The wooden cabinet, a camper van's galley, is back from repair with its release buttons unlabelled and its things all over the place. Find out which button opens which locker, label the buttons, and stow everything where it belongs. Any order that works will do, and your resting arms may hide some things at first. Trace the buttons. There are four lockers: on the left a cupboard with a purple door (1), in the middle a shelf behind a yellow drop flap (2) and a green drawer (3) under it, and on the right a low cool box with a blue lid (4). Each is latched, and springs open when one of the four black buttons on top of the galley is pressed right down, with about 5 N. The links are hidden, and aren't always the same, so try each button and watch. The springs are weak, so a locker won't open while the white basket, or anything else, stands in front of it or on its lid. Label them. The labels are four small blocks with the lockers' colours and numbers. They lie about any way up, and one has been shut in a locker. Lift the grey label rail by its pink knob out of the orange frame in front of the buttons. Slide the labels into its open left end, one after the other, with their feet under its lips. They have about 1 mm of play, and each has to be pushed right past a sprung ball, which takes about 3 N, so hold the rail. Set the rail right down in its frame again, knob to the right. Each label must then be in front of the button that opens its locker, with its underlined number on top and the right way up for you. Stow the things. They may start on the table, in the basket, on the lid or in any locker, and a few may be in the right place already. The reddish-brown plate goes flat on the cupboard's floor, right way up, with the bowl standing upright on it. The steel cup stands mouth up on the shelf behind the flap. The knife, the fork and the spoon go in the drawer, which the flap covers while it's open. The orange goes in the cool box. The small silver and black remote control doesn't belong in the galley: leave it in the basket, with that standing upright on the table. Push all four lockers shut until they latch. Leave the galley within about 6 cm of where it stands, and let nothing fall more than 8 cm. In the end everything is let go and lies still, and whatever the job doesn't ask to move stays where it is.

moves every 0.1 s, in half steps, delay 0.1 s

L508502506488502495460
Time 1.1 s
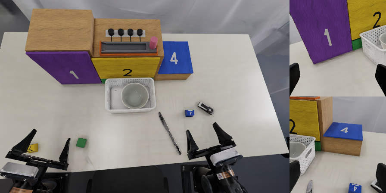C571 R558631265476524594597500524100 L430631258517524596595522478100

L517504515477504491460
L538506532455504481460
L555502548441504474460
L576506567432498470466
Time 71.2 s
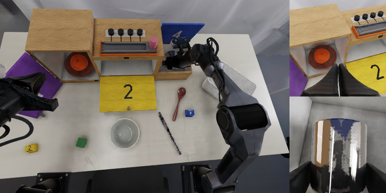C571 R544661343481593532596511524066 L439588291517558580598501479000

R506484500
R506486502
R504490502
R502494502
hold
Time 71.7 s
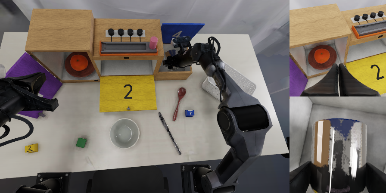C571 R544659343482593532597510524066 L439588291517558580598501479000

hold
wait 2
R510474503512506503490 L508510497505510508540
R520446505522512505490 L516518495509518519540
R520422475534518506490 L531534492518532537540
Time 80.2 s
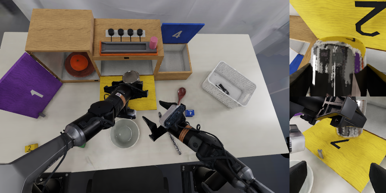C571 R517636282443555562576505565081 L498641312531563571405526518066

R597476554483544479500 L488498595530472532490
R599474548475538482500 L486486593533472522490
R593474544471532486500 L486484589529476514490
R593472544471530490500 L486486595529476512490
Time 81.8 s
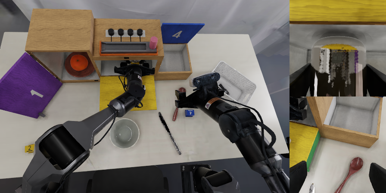C571 R547627298482576562596500528081 L498649341501546589400502501066

L492498501
L496498502
hold
hold
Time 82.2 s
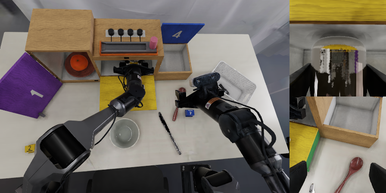C571 R547627298482576562596500528081 L497649342499545589400501499066

hold
L498498500500500500535
L498498500500500500535
L500498500500500500529
L504500498500502500509
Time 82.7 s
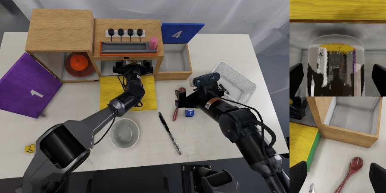C571 R547627298482576562596500528081 L496649342498545589400501498094

L506500496
L506500496
L506500496
L505488476
L505478454
L506466434
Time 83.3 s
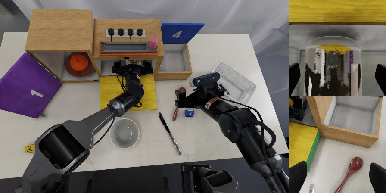C571 R547627298482576562596500528081 L496649341498546589400500498099

L511454425
L506458436493498484500
L499468450486494471500
L481482451475486452500
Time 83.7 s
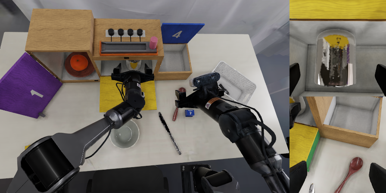C571 R547627298482576562596500528081 L496643330499547588400503498099

L471494444466482438500
L459502443464472428500
L451504447465464422500
L449506453467458422500
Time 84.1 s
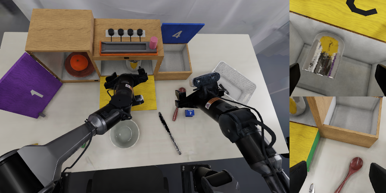C571 R547627298482576562596500528081 L490641322505561579407532481099

L449504457471456422500
L452502461473452422500
L452500465475450422500
L452498469479448425500
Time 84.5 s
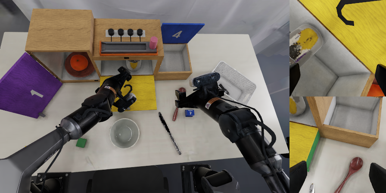C571 R547627298482576562596500528081 L479642315511570570435558452099

L454496471481446425500
L453496475483442425500
L455494479483440425500
L455496485485438427500
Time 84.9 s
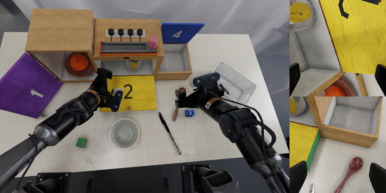C571 R547627298482576562596500528081 L468643310516573566479568430099

L452494493487438427500
L452496503490436429500
L449496513492434431500
L451498521494432434500
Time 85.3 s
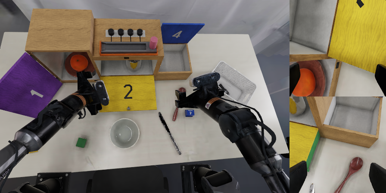C571 R547627298482576562596500528081 L459645308518574565530559425099

L448498527496430436500
L446500533498428436500
L444504535500426436500
L441510538502426438500
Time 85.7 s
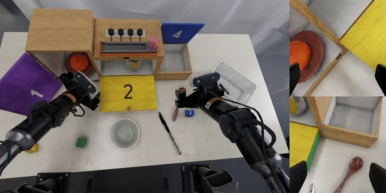C571 R547627298482576562596500528081 L449646310516571569573539443099

L441514538502426438500
L443514543504426440500
L445514545506424440500
L451512553508424442500
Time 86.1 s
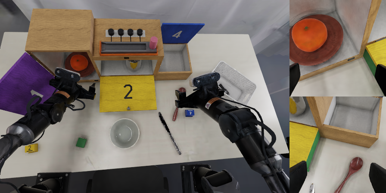C571 R547627298482576562596500528081 L441650315509568573597511478099

L452510561510424442500
L463502574513432451500
L471496580515440457500
L480492571514454467500
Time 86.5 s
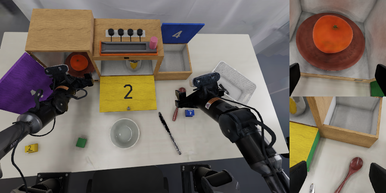C571 R547627298482576562596500528081 L435653323499565576597482517099

L486492559512466475500
L492492538509480487500
L495492522508490495500
L495492512506494498500
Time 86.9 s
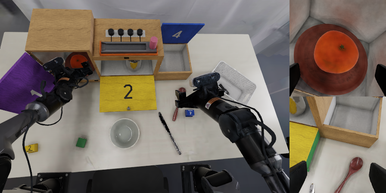C571 R547627298482576562596500528081 L433654331494563577590469532099

L495492510506496500500
L496492508506498502500
L496492508506498502500
L498492508
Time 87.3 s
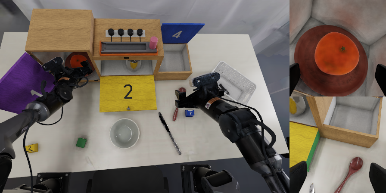C571 R547627298482576562596500528081 L433654331493562578589468533099

L500496504
L502496502
hold
hold
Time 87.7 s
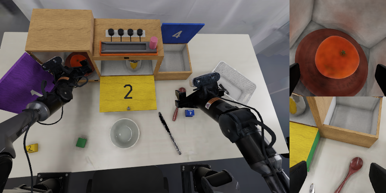C571 R547627298482576562596500528081 L433653332492561579589468533099

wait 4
L497512518
L496524536
L493530544
L491532542
L488528537
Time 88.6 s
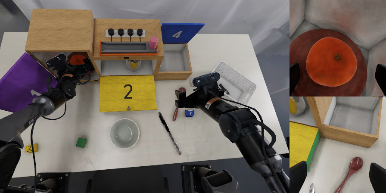C571 R547627298482576562596500528081 L434656337494561579589468532099

L486524533
L487516521
L487508509
L490504503
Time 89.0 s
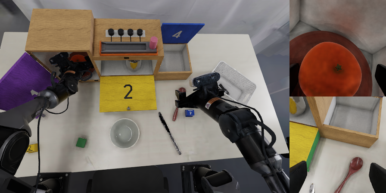C571 R547627298482576562596500528081 L434660342494561579589468532099

L490502501
L490502501
L488502501
L490502499
L494502500
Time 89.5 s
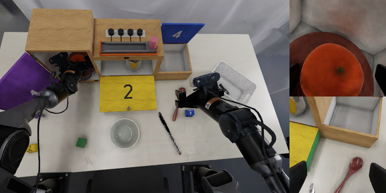C571 R547627298482576562596500528081 L433660342493561579589468533099

hold
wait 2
L500502500500500500495
L500502500500500500495
L500500500500500500492
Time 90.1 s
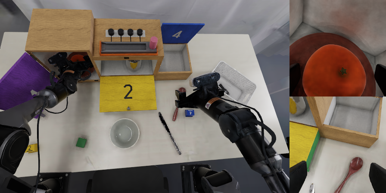C571 R547627298482576562596500528081 L432660342493561579589468533096

L500500500500500500492
L500500500500500500492
L500500500500500500492
L500500500500500500492
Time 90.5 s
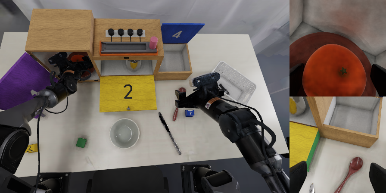C571 R547627298482576562596500528081 L432660342493561579589468533085

L500500500500500500492
L500500500500500500492
L500500500500500500492
L500500500500500500492
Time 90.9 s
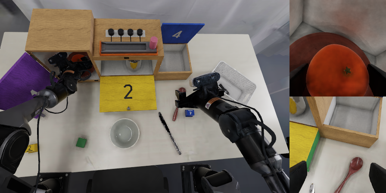C571 R547627298482576562596500528081 L432660342493561579589468533073

L500500500500500500492
L500500500500500500492
L500500500500500500492
L500500500500500500492
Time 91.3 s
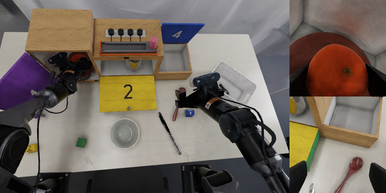C571 R547627298482576562596500528081 L432660342493561579589468533067

L500500500500500500495
L500500500500500500506
L500484500
L500468500
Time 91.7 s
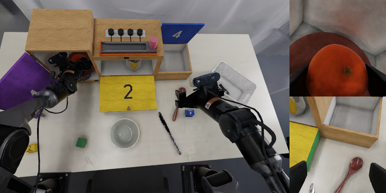C571 R547627298482576562596500528081 L432660342493561579589468533066

L500460500
L500452500
L502458500
L502466500
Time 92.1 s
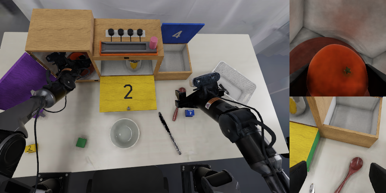C571 R547627298482576562596500528081 L432656342492561579589469533067

L504476500
L504482500
L504486500
L504486500
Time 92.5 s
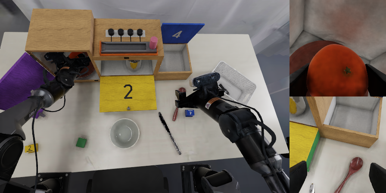C571 R547627298482576562596500528081 L432654342492561578589469533066

L504486500
L504486500
L504488500
L502494500
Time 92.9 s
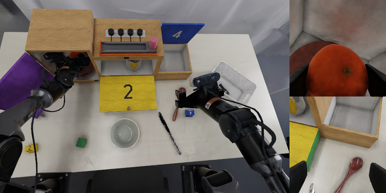C571 R547627298482576562596500528081 L432653342493561579589468533067

hold
hold
hold
R484502499505506510518 L502502476496502502500
